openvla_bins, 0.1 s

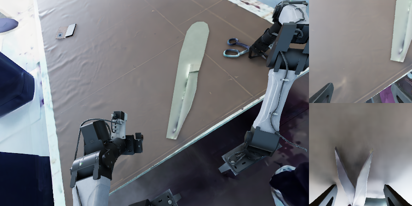R 526 -265 789, 4 30 95, -73 66 -18, 74. L -96 136 592, 25 -7 97, 96 -7 -26, 92. Camera 705, -25 -46 -85

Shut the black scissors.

128 128 128 128 127 128 85 128 128 128 128 128 128 255
